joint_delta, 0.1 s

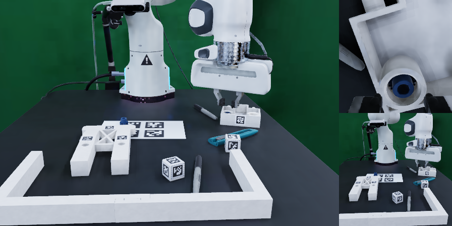R joints 39 12 -1 -163 11 175 106, 279 202 59, -2 2 -100, 58 82 0, 23. Camera 1059 -27 279, -95 9 -30, 10 100 1

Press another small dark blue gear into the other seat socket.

R480458506488500466473499
